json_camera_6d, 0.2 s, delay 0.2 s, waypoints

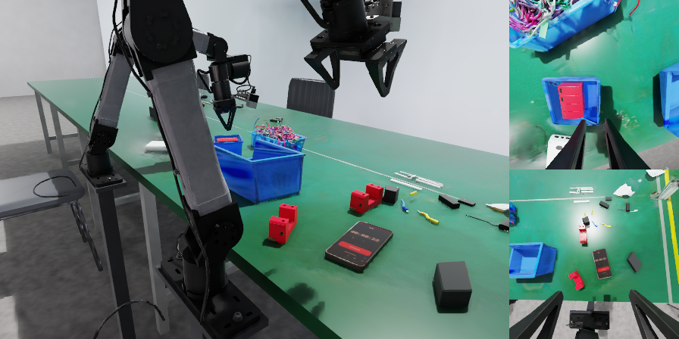R 168 -139 556, 36 73 59, 61 30 -74, 92. L -88 -144 1123, 14 93 33, 19 30 -94, 27. Camera 361, 0 -94 -35
{"right": {"position": [0.168, -0.139, 0.556], "rotation": [0.710, -0.619, 0.336, 0.607, 0.297, -0.737], "gripper": 0.092}, "left": {"position": [-0.088, -0.144, 1.123], "rotation": [0.970, -0.197, 0.140, 0.195, 0.296, -0.935], "gripper": 0.027}}

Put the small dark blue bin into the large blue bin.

{"right": {"position": [0.168, -0.139, 0.556], "rotation": [0.710, -0.619, 0.336, 0.607, 0.297, -0.737], "gripper": 0.092}, "left": {"position": [-0.090, -0.111, 1.125], "rotation": [0.971, -0.192, 0.143, 0.197, 0.299, -0.934], "gripper": 0.026}}
